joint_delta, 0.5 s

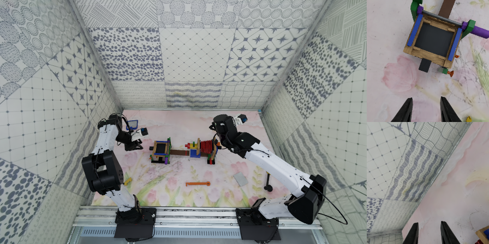R joints 39 83 78 -29 37 80, 385 -118 308, 89 -4 -45, -41 -51 -76, 27. L joints 17 99 83 -72 29 88, 332 317 151, 14 -48 -87, -95 -31 2, 37. Camera -95 65 906, 62 1 -78, 1 -100 0

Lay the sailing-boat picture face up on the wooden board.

R337505405346294410559 L500500500500501500501
